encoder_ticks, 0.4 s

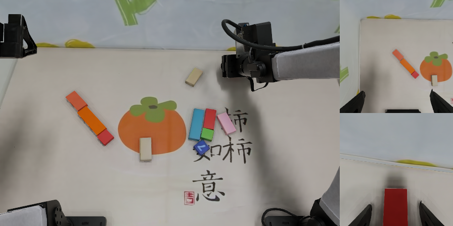R joints 15 118 64 3 6 6, 477 -168 16, 64 7 -77, 11 -99 0, 66. L joints 12 78 98 -85 8 12, 275 319 310, 43 -3 -90, -2 -100 2, 92. Camera -3 45 619, 45 -1 -89, 0 -100 2
2220,3388,2773,2086,2116,2121,66,2186,2940,3164,1076,2133,2182,92

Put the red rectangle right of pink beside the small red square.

2220,3389,2773,2087,2115,2120,44,2186,2940,3164,1076,2133,2182,92
